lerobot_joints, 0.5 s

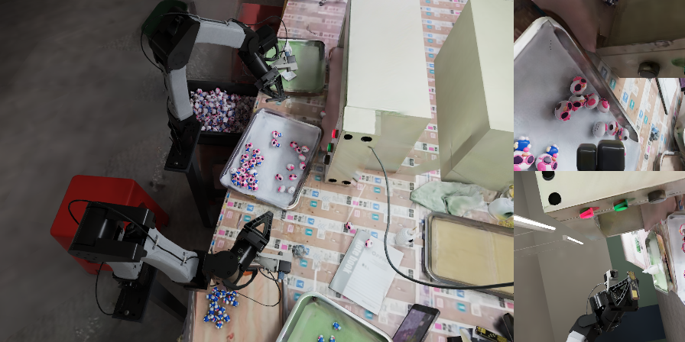R joints 2 93 25 67 -64 100, 326 -69 186, 41 91 -1, -18 7 -98, 44. L joints 49 94 62 -47 56 3, 309 371 148, 69 -46 -55, 28 -53 80, 22. Camera 355 -402 974, -8 51 -86, 99 16 0
{"right_j1.pos": 1.7, "right_j2.pos": 93.4, "right_j3.pos": 25.1, "right_j4.pos": 66.9, "right_j5.pos": -63.7, "right_j6.pos": 99.8, "right_grip.pos": 47, "left_j1.pos": 48.5, "left_j2.pos": 93.7, "left_j3.pos": 61.5, "left_j4.pos": -46.7, "left_j5.pos": 55.6, "left_j6.pos": 3.4, "left_grip.pos": 24}

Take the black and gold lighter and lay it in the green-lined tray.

{"right_j1.pos": 1.7, "right_j2.pos": 93.4, "right_j3.pos": 25.1, "right_j4.pos": 66.9, "right_j5.pos": -63.7, "right_j6.pos": 99.8, "right_grip.pos": 48, "left_j1.pos": 54.2, "left_j2.pos": 102.1, "left_j3.pos": 73.3, "left_j4.pos": -44.1, "left_j5.pos": 45.8, "left_j6.pos": 4.8, "left_grip.pos": 18}
